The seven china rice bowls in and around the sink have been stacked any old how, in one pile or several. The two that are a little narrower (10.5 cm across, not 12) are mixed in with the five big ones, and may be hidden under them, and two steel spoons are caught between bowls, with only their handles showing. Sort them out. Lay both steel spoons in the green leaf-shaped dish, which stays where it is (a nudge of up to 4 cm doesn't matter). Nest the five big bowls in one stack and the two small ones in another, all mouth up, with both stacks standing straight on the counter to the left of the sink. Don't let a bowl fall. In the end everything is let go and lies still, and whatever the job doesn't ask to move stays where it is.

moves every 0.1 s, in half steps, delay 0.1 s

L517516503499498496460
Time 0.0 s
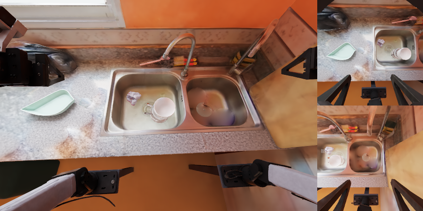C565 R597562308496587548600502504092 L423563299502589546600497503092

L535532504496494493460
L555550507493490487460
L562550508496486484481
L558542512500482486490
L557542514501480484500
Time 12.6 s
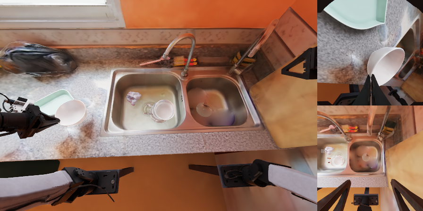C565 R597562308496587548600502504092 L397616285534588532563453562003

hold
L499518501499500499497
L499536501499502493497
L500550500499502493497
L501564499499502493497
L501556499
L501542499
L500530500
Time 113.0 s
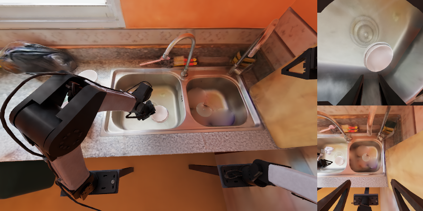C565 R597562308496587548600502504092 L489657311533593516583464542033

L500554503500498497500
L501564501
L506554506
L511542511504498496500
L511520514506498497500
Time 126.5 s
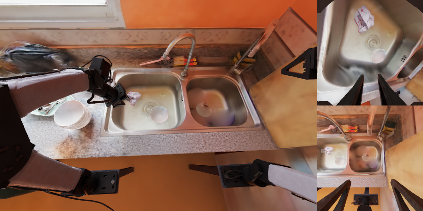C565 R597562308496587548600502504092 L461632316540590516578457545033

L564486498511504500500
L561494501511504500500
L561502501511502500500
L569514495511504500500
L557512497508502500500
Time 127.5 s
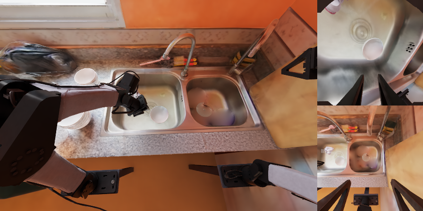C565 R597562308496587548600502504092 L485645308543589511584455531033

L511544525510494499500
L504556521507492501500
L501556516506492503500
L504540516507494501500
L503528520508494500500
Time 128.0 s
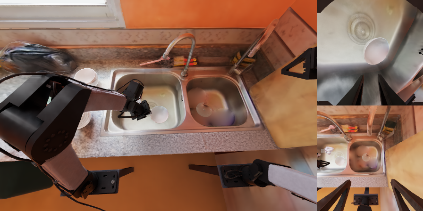C565 R597562308496587548600502504092 L486655309544589512584455531033

L503522520508494500500
L503520517507494501500
L503520511504494501500
L501520513504494501500
L500520511503494503500
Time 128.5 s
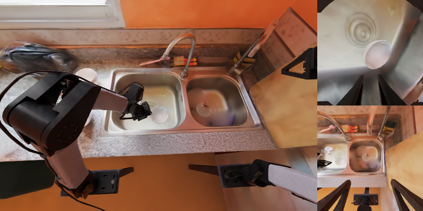C565 R597562308496587548600502504092 L486659310545588514583453530033

L500520508503494503500
L500514508503494503500
L499508510503494503500
L499504510503494503500
L500504508503494503500
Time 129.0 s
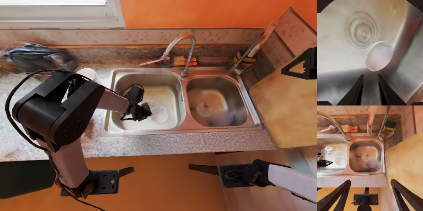C565 R597562308496587548600502504092 L486661310545588514583453530033

L500504508503494503500
L499504507503494503500
L497504506501494504500
L500504503
L500502500
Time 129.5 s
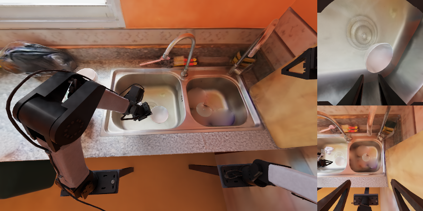C565 R597562308496587548600502504092 L486662311543589516583454532033

hold
hold
hold
hold
L503516500
L503532500500502497500
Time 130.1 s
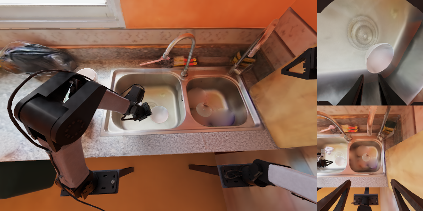C565 R597562308496587548600502504092 L486662311543589516583454532033

L506544500
L507542501
L510530507
L511520511506500494500
L510514513506500494500
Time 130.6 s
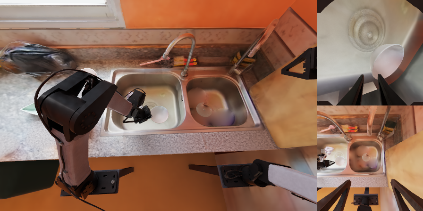C565 R597562308496587548600502504092 L486671310542589515583455532033

L511510514504500496500
L513510510
L514512511
L517512514
L514506517
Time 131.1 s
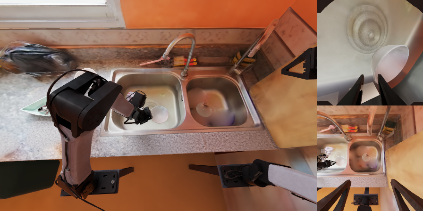C565 R597562308496587548600502504092 L487675309543589514583455532033

L513498518504500496500
L511492520506500497500
L511492520506500497500
L510492518
L509492517
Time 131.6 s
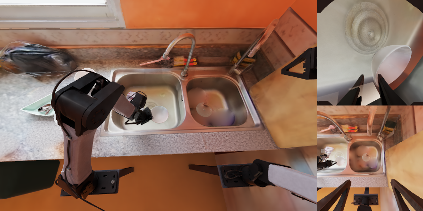C565 R597562308496587548600502504092 L488675310543589515583454532033

L507494516
L504496510
L501498504
hold
hold
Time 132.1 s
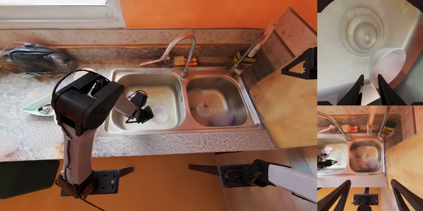C565 R597562308496587548600502504092 L489674312544588517583453531033

hold
L499502499500500500466
L499502499500500500466
L499502499500500500486
L496504496
L496504496
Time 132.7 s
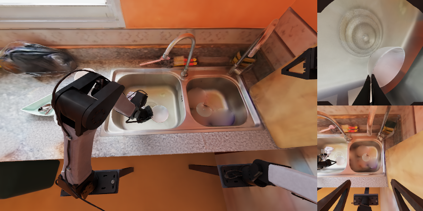C565 R597562308496587548600502504092 L489674312545588517582452531004

L496502496
L494480494
L496458493
L490418490497498500497
L484378490497494500497
L476346493501486499497
L472330500506480494497
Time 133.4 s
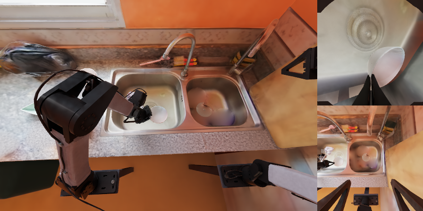C565 R597562308496587548600502504092 L487663310542589516583455533004

L459336493503474494497
L449348483497472497497
L446354475496470499497
L448356471494472500497
L448352473496470499497
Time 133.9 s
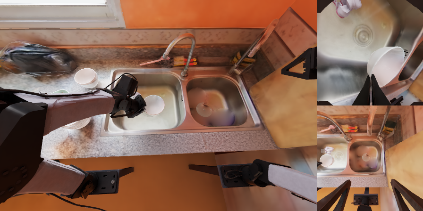C565 R597562308496587548600502504092 L479635308540589524576453545003

L449346480497470497497
L450338487501470496497
L452334486503470497497
L443338478503470497497
L433346471501470499497
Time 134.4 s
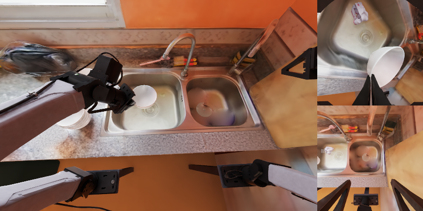C565 R597562308496587548600502504092 L471609306535589530567454558003

L414362459501468499497
L401376452501466499497
L399404448501470499497
L406426449501476499497
L415442452504480499497
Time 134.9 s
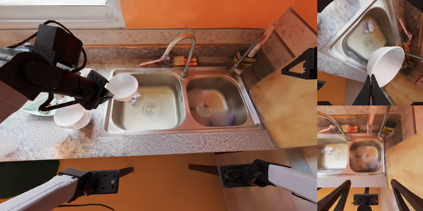C565 R597562308496587548600502504092 L452591300526590535552456574003

L448452465507492499497
L452454466511496497497
L448456468514498497497
L428456465516494496497
L453460471516500496497
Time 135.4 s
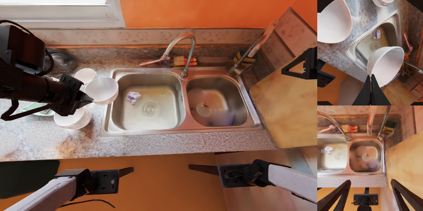C565 R597562308496587548600502504092 L436589294520591535541459582003

L460464469516504496497
L459466468516504496497
L442466465516500496497
L460468472516502499497
L467468473516504499497
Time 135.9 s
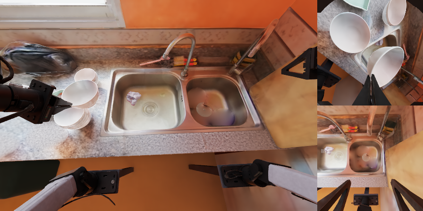C565 R597562308496587548600502504092 L421589288517592537532460586003

L462466473516504499497
L443466469517498497497
L460468480516502499497
L469472486516506499497
L474478489514506497497
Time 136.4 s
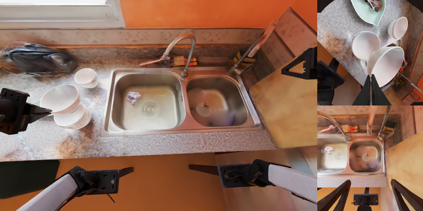C565 R597562308496587548600502504092 L410589283514591538527459587003

L467478487514502497497
L469476489514502500497
L479474496514504500497
L494480500517506500497
L504486504516506499497
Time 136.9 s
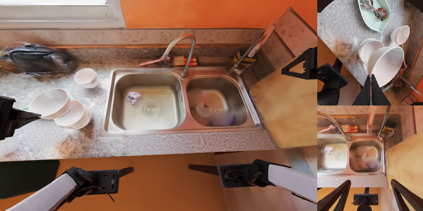C565 R597562308496587548600502504092 L401590279512592538523460589003

L511490508516506499497
L511496508516506499497
L511502508516504499497
L510502510517504500497
L507496510518504501497
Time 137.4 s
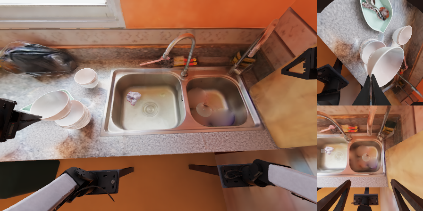C565 R597562308496587548600502504092 L402594278514592537522460589003

L507486510518504501497
L507478513518504504497
L510476513517504503497
L511476511517504503497
L513476510517504503497
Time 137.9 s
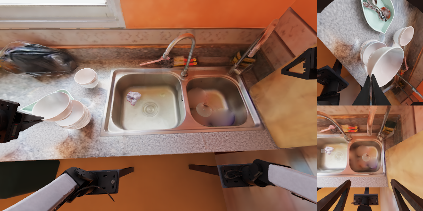C565 R597562308496587548600502504092 L401594279513591538522460589003

L511480508516504501497
L509486506511504500497
L504494504507502499497
hold
hold
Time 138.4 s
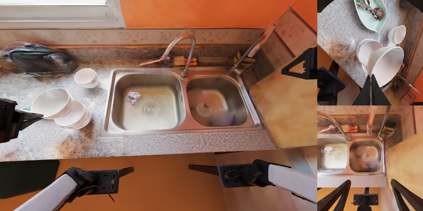C565 R597562308496587548600502504092 L403592280514588545523453585003

hold
hold
L499518501500502500497
L499534501501502501497
L500560503504504501497
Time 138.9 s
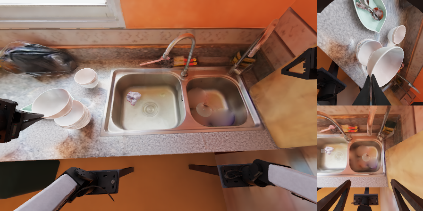C565 R597562308496587548600502504092 L403594280514588545524453585003

L497574506508506503497
L493572510510506504497
L489564514511506506497
L487546516511504508497
L487536513510502507497
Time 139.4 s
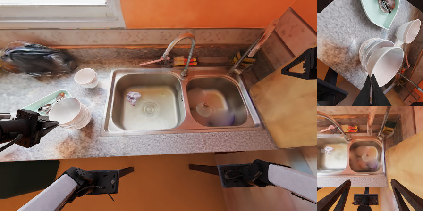C565 R597562308496587548600502504092 L404610279517587546525451584003

L490518510506502506497
L493506507
L494500506
L497500506
hold
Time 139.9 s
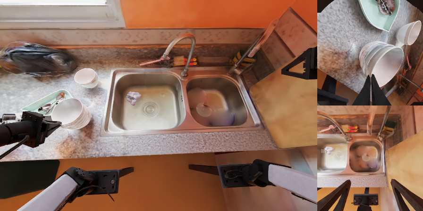C565 R597562308496587548600502504092 L403612280514586548527450582003

hold
L501500501500500500531
L501500501500500500531
L501502499499500499522
L501504496
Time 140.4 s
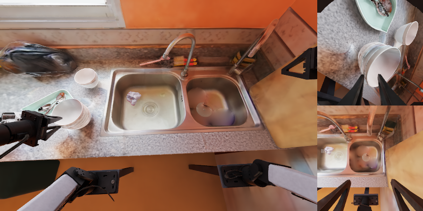C565 R597562308496587548600502504092 L403611281515585550528448581033

L500504494
L500504494
L500486489
L499468484
L496434484
L496410484
L506412491
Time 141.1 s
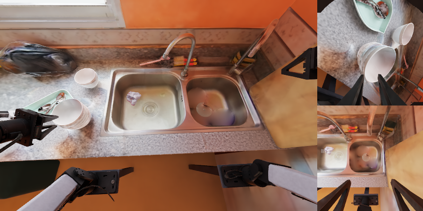C565 R597562308496587548600502504092 L401603281513585551528448581033

L516428496494500497500
L520464491493500493500
L517486489491498492500
L513498487491496492500
L510498490493496493500
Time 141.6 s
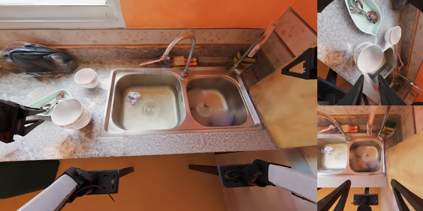C565 R597562308496587548600502504092 L401595281513585551529448580033

L507498493493496496500
L506496494494498497500
L503498494
L500500494
L499502496
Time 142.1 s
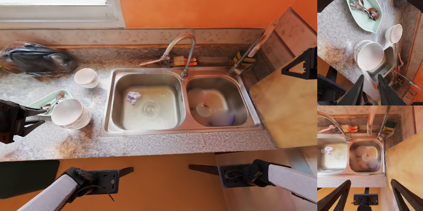C565 R597562308496587548600502504092 L402594281514586550528448581033

L497502497
hold
hold
hold
hold
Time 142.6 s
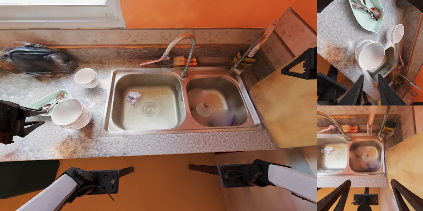C565 R597562308496587548600502504092 L402594280514586548527450582033

hold
hold
hold
hold
hold
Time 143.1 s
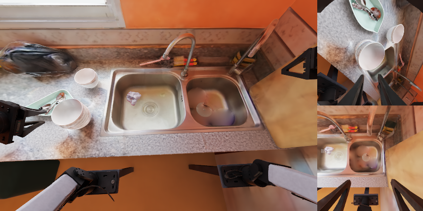C565 R597562308496587548600502504092 L402594280514586548527450582033

hold
hold
hold
hold
hold
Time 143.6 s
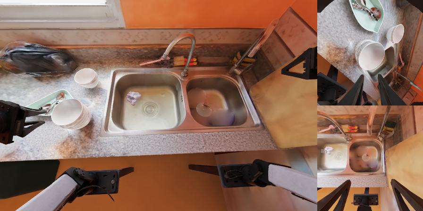C565 R597562308496587548600502504092 L402594280514586548527450582033

done
